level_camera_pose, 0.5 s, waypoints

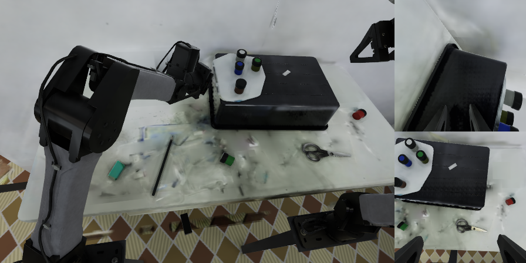R 386 251 363, -8 87 48, 99 1 15, 92. L 72 496 534, 56 50 66, 34 -86 37, 29. Camera 567, 5 84 54, 100 -6 0
R596563341492587548599501515092 L518624383556550566534414537029

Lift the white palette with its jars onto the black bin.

L518621383554551567532414539030
